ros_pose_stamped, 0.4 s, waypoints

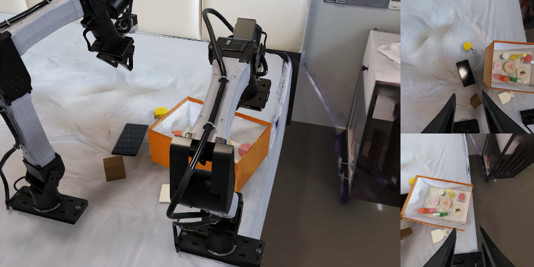R 217 -239 272, 61 -6 -79, -9 -100 1, 37. L 313 135 274, 44 -5 -90, -14 -99 -1, 41. Camera -589 -366 787, 77 24 -60, 29 -96 -1
right_pose: {position: {x: 0.2169, y: -0.2391, z: 0.2719}, orientation: {x: 0.946, y: -0.042, z: 0.322, w: 0.020}}
right_gripper: {position: 0.0366}
left_pose: {position: {x: 0.3134, y: 0.1349, z: 0.2742}, orientation: {x: 0.972, y: -0.070, z: 0.226, w: 0.012}}
left_gripper: {position: 0.0409}

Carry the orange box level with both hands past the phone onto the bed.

right_pose: {position: {x: 0.2123, y: -0.2334, z: 0.1886}, orientation: {x: 0.905, y: -0.125, z: 0.402, w: 0.052}}
right_gripper: {position: 0.0361}
left_pose: {position: {x: 0.3670, y: 0.0242, z: 0.1706}, orientation: {x: 0.972, y: -0.114, z: 0.204, w: 0.021}}
left_gripper: {position: 0.0402}
